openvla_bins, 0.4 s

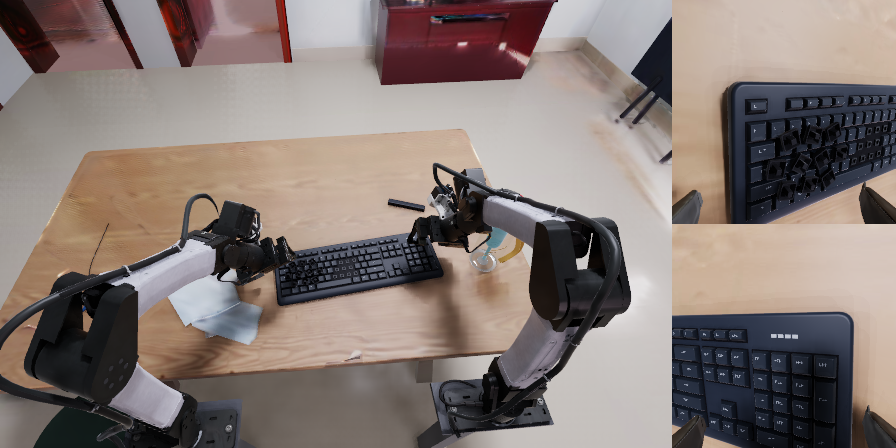R 230 43 888, -38 33 87, 92 8 38, 92. L -143 97 841, 41 23 88, 85 -45 -28, 92. Camera 798, -1 -62 -79

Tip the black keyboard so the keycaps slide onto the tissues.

129 130 133 128 128 128 255 129 130 133 128 128 128 255
